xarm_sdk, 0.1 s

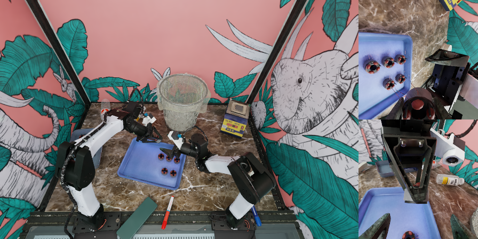R 322 10 169, 41 90 -17, 91 -41 6, 79. L 328 51 187, -7 -76 -64, -8 -64 77, 35. Camera -125 -23 900, 63 -4 -77, -1 -100 4
right.set_servo_cartesian([321.7, 10.4, 168.6, 159.0, -79.6, 86.7])
right.set_gripper_position(742)
left.set_servo_cartesian([327.8, 50.6, 186.7, 129.8, -0.8, -5.8])
left.set_gripper_position(330)

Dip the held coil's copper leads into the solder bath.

right.set_servo_cartesian([321.7, 10.4, 168.5, 159.4, -79.5, 86.2])
right.set_gripper_position(748)
left.set_servo_cartesian([327.5, 33.1, 184.5, 128.4, -1.9, -5.3])
left.set_gripper_position(207)
